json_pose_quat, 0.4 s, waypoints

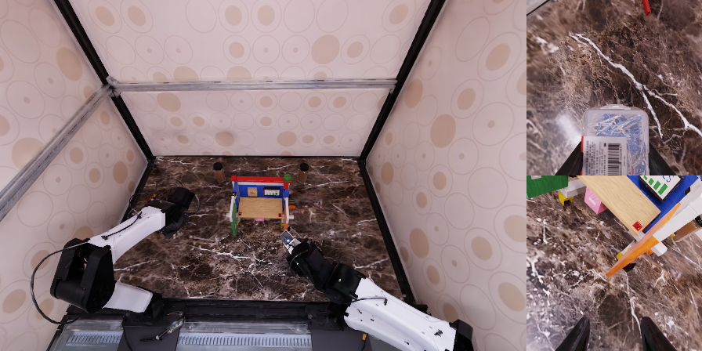R 189 -170 136, 74 25 -63, 57 -73 38, 46. L 287 300 92, 30 40 -87, 79 -61 0, 49. Camera -121 -72 885, 64 2 -77, 2 -100 -1
{"right": {"position": [0.189, -0.170, 0.136], "rotation": [0.038, 0.825, 0.365, 0.431], "gripper": 0.046}, "left": {"position": [0.287, 0.300, 0.092], "rotation": [0.116, -0.867, -0.426, -0.231], "gripper": 0.049}}

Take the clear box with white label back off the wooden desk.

{"right": {"position": [0.183, -0.155, 0.153], "rotation": [0.047, 0.853, 0.215, 0.473]}, "left": {"position": [0.289, 0.301, 0.037], "rotation": [0.120, -0.867, -0.428, -0.226], "gripper": 0.005}}
